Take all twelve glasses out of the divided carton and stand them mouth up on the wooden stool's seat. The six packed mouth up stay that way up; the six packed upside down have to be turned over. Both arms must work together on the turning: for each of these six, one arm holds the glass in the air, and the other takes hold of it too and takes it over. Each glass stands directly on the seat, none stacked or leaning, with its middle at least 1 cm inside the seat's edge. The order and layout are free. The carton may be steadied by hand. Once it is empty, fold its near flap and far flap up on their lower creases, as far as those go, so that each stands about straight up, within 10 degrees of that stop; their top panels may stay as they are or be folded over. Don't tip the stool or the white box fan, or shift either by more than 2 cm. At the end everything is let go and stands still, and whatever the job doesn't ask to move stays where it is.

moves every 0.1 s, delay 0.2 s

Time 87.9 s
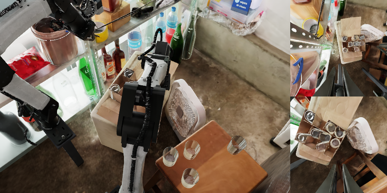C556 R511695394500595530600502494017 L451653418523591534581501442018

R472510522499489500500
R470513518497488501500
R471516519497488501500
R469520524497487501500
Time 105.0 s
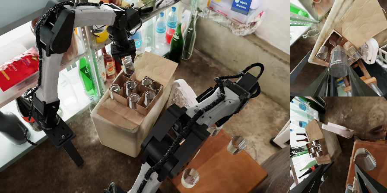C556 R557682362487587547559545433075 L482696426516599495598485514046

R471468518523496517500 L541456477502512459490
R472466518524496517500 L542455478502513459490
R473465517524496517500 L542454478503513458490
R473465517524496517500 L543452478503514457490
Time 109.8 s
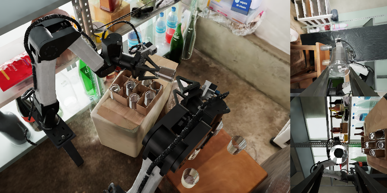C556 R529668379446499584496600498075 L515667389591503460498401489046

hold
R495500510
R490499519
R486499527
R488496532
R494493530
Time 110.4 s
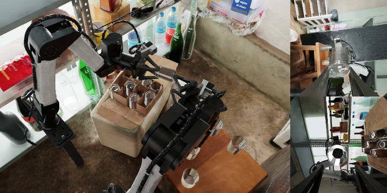C556 R526669381444499583495600497075 L515667389591503460498401488046

R498492527501503499500
R503494518500503499500
R506495512
R507496507
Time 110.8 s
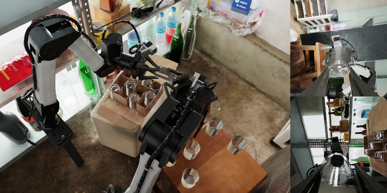C556 R521669389443500582495600497075 L515667389591503460498401488046

R506495506
R506494506
R505493505
R504494504502501499460
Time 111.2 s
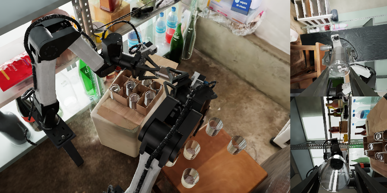C556 R521669390444501583495600496075 L515667389591503460498401488046

R503497502501501499460
R502498501501500500460
R501500501500500500460
R501500501500500500460
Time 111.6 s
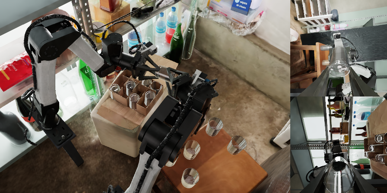C556 R522668391445500583496600497050 L515667389591503460498401489046

R501500500500500500460
hold
hold
L500500500500500499514
L500500499500500499512
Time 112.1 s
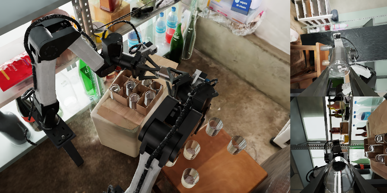C556 R522668391445500583496600498050 L515667389592503460498401489046

L500500500500500499510
hold
R500498500 L500503500
R500498500 L500502499
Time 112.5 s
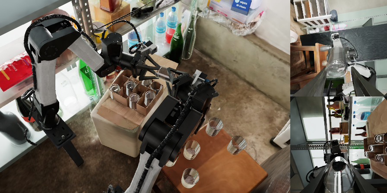C556 R522668391445500583496600497050 L515667389592502460497401488057

R513498493500501499490 L488504505500500502500
R526499486498501498490 L477505510502501503500
R525499486 L477506508502501503500
R529500478494503494490 L475510507506504507500
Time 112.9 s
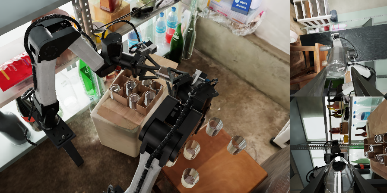C556 R523668391445501584496600497050 L514666389592502460497401488057

R523499472491502490490 L477519502508507513500
R516494473492500489490 L480523499506508515500
R517487469491500486490 L479525501508509517500
R518490466489501484490 L476530499509510519500
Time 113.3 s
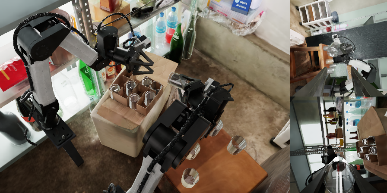C556 R535673386452510587499599487050 L509665394591508460499402478057

R510494471490501488490 L477530495505509517500
R511498467488502488490 L472530494506510519500
R513499464486503487490 L469529494507511520500
R510495471489502489490 L473525493505509517500
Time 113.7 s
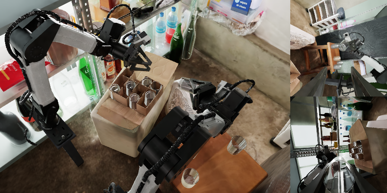C556 R544671378458526587512597477050 L506669398588523458508407465057

R515490468489503487490 L470532492504509520500
R516489466488503486490 L467539491504509523500
R510487472491502489490 L472535492501507520500
R514487469490503487490 L470531493503508520500
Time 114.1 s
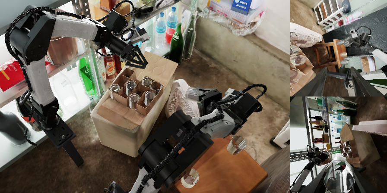C556 R550674370466543584521590463050 L502671400582538457514414450057

R516488467489504486490 L469530493504508521500
R512486474491503489490 L473525494502507518500
R517485471490504487490 L471526494503507520500
R519486468489504486490 L469527495503508521500
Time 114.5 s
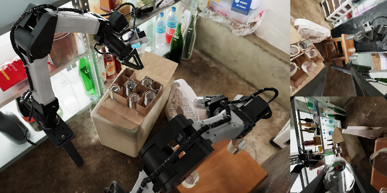C556 R557676362476557578530581450050 L497677402573554459521424439057

R514485474492503488490 L473524494501507519500
R517485471491504487490 L470525495502507520500
R519485469489505485490 L467526494503508521500
R515484475491503487490 L471523493501506519500
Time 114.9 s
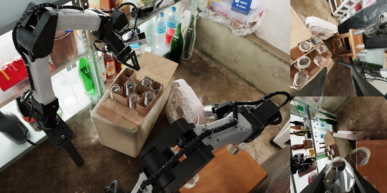C556 R565677354487569572536571439050 L493681404564567463526435429057

R519483472490504486490 L470523494502507520500
R522483469489505484490 L468525494504508522500
R516483474491504487490 L471522492501507519500
R519484471490505486490 L469523492502508520500
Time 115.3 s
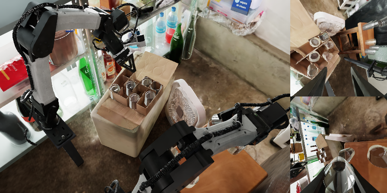C556 R571677347499578563540558429050 L488685407554578469530448420057

R523483469489506484490 L467524492503508522500
R518482475491505486490 L471521490501507519500
R522481472490506484490 L470522490502508521500
R526481470489506482490 L468523490504509522500
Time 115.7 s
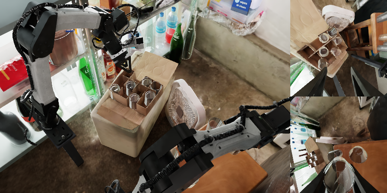C556 R578679338510585552542543420050 L483689411543587478533462414057

R523480476492504484490 L470521488501508520500
R528481473491505482490 L468524488502509521500
R532482471489506480490 L465528489504509523500
R528481477492505482490 L467526487501508521500
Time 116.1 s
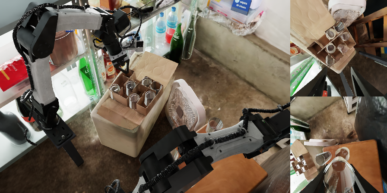C556 R584680330521590539542528414050 L480692414532594487532476408057

R528491477492505482490 L467530487502508521500
R527501476491505482490 L467533490503508521500
R525507477492505483490 L468534490503508520500
R518517482494504487490 L471540490502507518500
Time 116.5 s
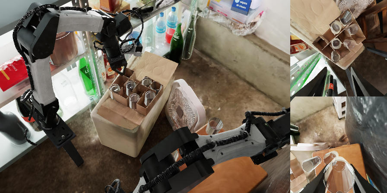C556 R591680324534590529541513410050 L475696415519598495530489405057

R515519489497503489490 L474543490501506516500
R512522495499502491490 L476546489499506515500
R510522497500502493490 L478542488498505514500
R509518498501501495490 L481533489497505512500
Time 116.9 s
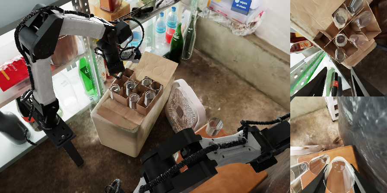C556 R594687319542588521539503408050 L471704416510599502527499404057

R507515499501501496490 L482528488496504510500
R506512499501501496490 L483527486495503509500
R505512498501501496490 L482527483493503509500
R503513498501501497490 L481527481492503510500
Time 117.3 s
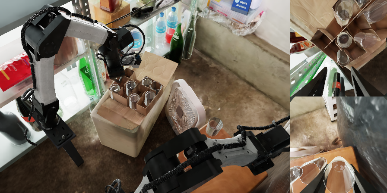C556 R595692319544587521539502408050 L470710417508600506525504403057

R502513498 L481526481492503510500
R502512498 L480526480492503510500
R502512498 L480526480492503510500
R502510498 L480524480492503510500
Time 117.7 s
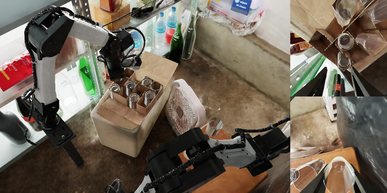C556 R596695319545587521539502408050 L470714418508599507525505403057

R502507497 L480521480492503510500
R502505497 L480518480492503510500
R502504497 L479517479492503510500
R501504497 L479517479492503510500
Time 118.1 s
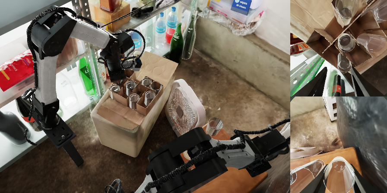C556 R596697319545587521539502408050 L471716418508599507525505403057

R500504497 L481514480492502509500
R500504497 L486508486494501507500
R501501498 L490502490496501505500
R502499500 L493500493497500503500
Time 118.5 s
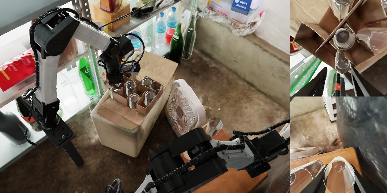C556 R596698318546586521539502408050 L468720415503600503523502403057

L495500495498500502500
L497500497
L498500498
hold
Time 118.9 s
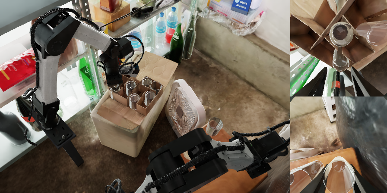C556 R596698318547586521538502408050 L466720413500600501522501403057

hold
hold
hold
hold
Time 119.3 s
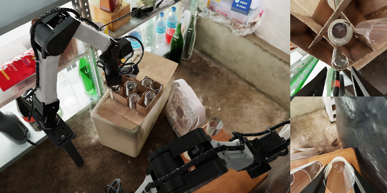C556 R596698318547586521538502408050 L465720413499600500522500402057

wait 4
R499502500 L502501500
R499504500 L503503498
R499506500 L503507499
R500507500 L504510500
R501506500 L504511502
R501504501 L505513503
R501503501 L505513504
R500503500 L506513505502499498500
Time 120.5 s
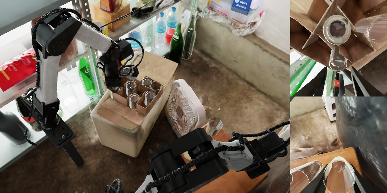C556 R596699318546586521538502408050 L465722411498600499522499402057

R500503500 L507510505502499498500
R500503500 L505509505
R500503500 L504509504
R500503500 L504509504
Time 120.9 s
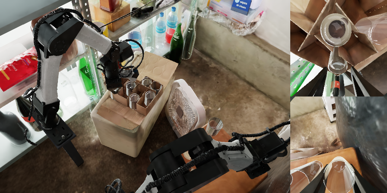C556 R596699318547586521538502408050 L465724411498600499521499402057

R499503500 L504509504
R499503500 L504509504
R499503500 L504509504
R499503500 L504509504
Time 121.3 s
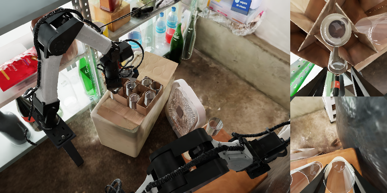C556 R597699318547585521538502408050 L465724411498600499521499402057

R499503500 L504509504
R499503500 L504508504
R499503500 L504509504
R499503500 L504509504
R499503500 L504509504
R499503500 L504508504
R499503499 L504496504
R499502499 L504485504
R499503499 L504485504
R499502500 L505486505
R499502500 L505486505
R499502500 L505486505
R499502499 L505486505
R499502499 L505486505
R499502500 L505487505502499498500
R499502500 L504489504502498498500
R499502500 L503493503
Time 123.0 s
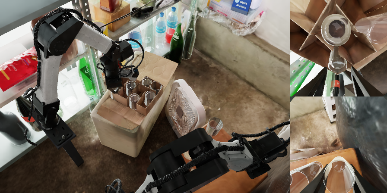C556 R597699318547585521538502408050 L465722411498600498521499402057

R499502500 L502497502
R499502499 L501500501
R499502499
R499502500
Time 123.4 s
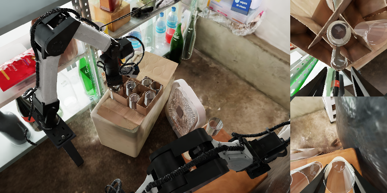C556 R597699318547585521538502408050 L466720412499600500523500403057

R499502500 L501503500
R499502500 L501505501500499500500
R499502499 L501509501
R499502499 L501512501
R499503500 L501515501
R499502500 L501518501
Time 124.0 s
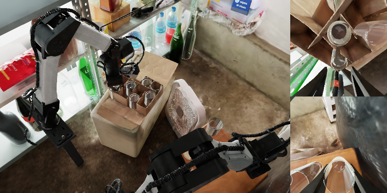C556 R597699318547585521538502408050 L466720412499600500524500403057

R499502500 L501521501
R499502499 L500523500
R499502499 L499522499
R499503499 L498519498
